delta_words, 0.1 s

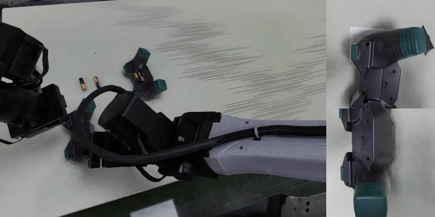R -54 482 168, -55 81 22, 83 50 25, 83. L -153 451 222, 25 91 32, 87 -35 34, 12. Camera 562, 12 86 50, 99 -14 0

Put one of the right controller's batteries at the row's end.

R right 11 up 42 away 15 tipaway 1 ccw 1 tipleft 3 open 1 L right 15 up 6 away 15 ccw 2 tipright 3 close 1
